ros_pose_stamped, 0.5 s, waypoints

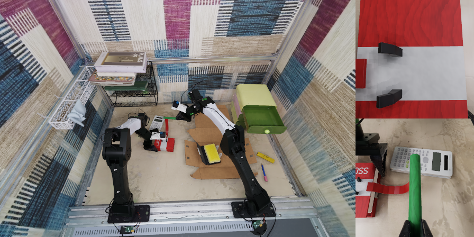R 502 47 132, 9 75 -66, 99 -14 -2, 13. L 385 186 18, -8 -49 -87, -99 15 1, 94. Camera -109 46 883, 63 0 -78, -3 -100 -3
right_pose: {position: {x: 0.5018, y: 0.0466, z: 0.1318}, orientation: {x: -0.691, y: -0.592, z: -0.305, w: 0.279}}
right_gripper: {position: 0.0132}
left_pose: {position: {x: 0.3853, y: 0.1860, z: 0.0175}, orientation: {x: 0.632, y: -0.730, z: 0.167, w: 0.198}}
left_gripper: {position: 0.0938}

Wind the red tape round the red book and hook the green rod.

right_pose: {position: {x: 0.5016, y: 0.0468, z: 0.1320}, orientation: {x: -0.691, y: -0.592, z: -0.306, w: 0.280}}
right_gripper: {position: 0.0000}
left_pose: {position: {x: 0.3850, y: 0.1860, z: 0.0173}, orientation: {x: 0.632, y: -0.731, z: 0.167, w: 0.198}}
left_gripper: {position: 0.0372}
